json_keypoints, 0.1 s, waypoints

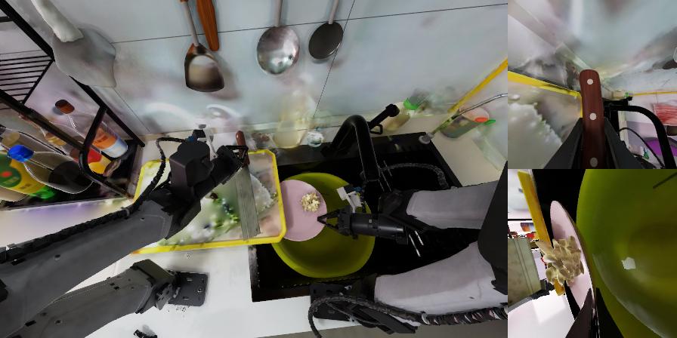R 199 -182 -17, 17 81 -56, -13 -55 -83, 5. L 341 60 123, 79 -47 -39, 13 -50 86, 27. Camera 66 -9 551, 46 7 -88, 7 -100 -4
{"right": {"points": [178.9, -279.4, 50.7, 200.8, -175.6, -6.8, 197.6, -189.3, -27.4]}, "left": {"points": [245.8, 116.6, 170.0, 343.8, 48.5, 143.0, 337.7, 72.2, 102.6]}}

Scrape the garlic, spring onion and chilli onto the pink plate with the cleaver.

{"right": {"points": [201.5, -283.0, 49.0, 222.8, -179.7, -9.2, 219.9, -190.4, -25.8]}, "left": {"points": [254.3, 160.0, 174.4, 348.5, 92.2, 142.1, 347.0, 102.9, 122.7]}}
